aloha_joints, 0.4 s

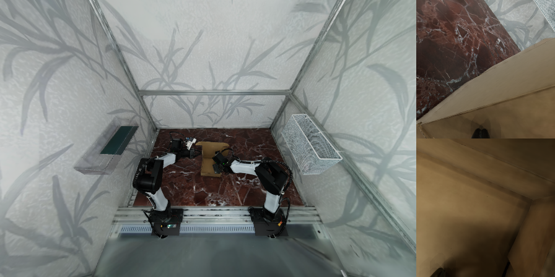R joints 46 108 60 -16 14 23, 319 -37 17, 46 14 -88, 32 -95 2, 66. L joints -7 100 52 7 61 -9, 370 106 136, 24 -92 -32, -60 -40 69, 0. Camera -116 47 878, 64 0 -77, 0 -100 -1
[-0.122, 1.753, 0.913, 0.121, 1.065, -0.160, 0.00, 0.803, 1.880, 1.047, -0.274, 0.242, 0.405, 0.72]

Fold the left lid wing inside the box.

[-0.121, 1.738, 0.900, 0.124, 1.058, -0.161, 0.00, 0.802, 1.886, 1.040, -0.319, 0.251, 0.401, 0.72]
